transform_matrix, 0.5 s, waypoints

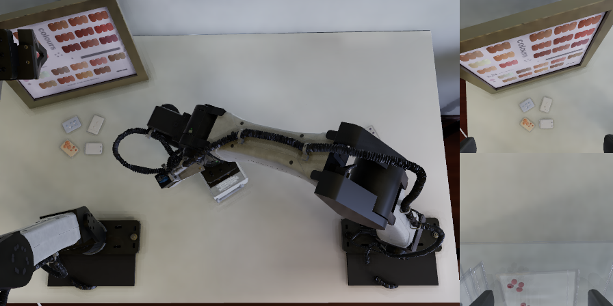R 158 57 28, 1 2 -100, 86 50 2, 69. L 278 350 296, 44 -3 -90, -3 -100 1, 93. Camera 2 0 851, 20 2 -98, -1 -100 -3
right matrix: -0.503 0.864 0.007 0.158 0.864 0.503 0.018 0.057 0.012 0.016 -1.000 0.028; gripper: 0.069
left matrix: 0.898 -0.034 0.438 0.278 -0.024 -0.999 -0.028 0.350 0.438 0.014 -0.899 0.296; gripper: 0.093

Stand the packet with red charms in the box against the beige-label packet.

right matrix: -0.503 0.864 0.028 0.159 0.864 0.503 0.005 0.052 -0.010 0.027 -1.000 0.019
left matrix: 0.899 -0.033 0.437 0.278 -0.023 -0.999 -0.028 0.350 0.437 0.015 -0.899 0.296; gripper: 0.094
